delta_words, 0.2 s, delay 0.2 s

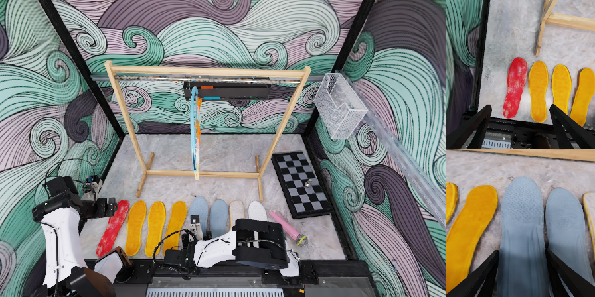R -107 846 266, -6 67 74, 100 -1 10, 67. L -460 712 313, -5 91 41, 99 0 13, 89. Camera 877, 0 76 65, 100 1 0

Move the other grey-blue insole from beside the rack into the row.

R left 3 down 3 near 2 tipaway 2 cw 1 tipleft 1 close 5 L right 0 open 1
